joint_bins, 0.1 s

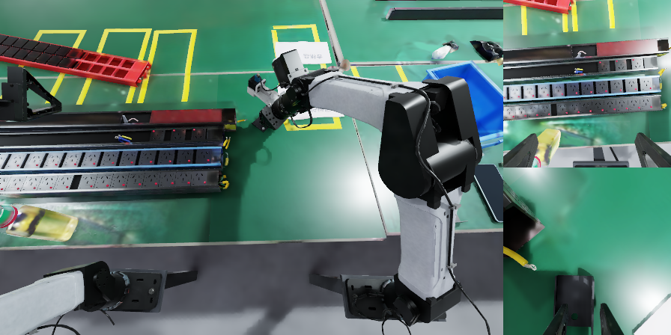R joints 26 135 102 -30 -13 -21, 478 -30 25, 30 40 -87, 78 -63 -3, 32. L joints 13 76 97 -84 5 12, 269 355 319, 47 1 -88, -1 -100 -2, 95. Camera 59 1 563, 42 2 -91, 3 -100 -1

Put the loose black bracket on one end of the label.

128 128 129 127 128 127 86 128 128 128 128 128 128 255
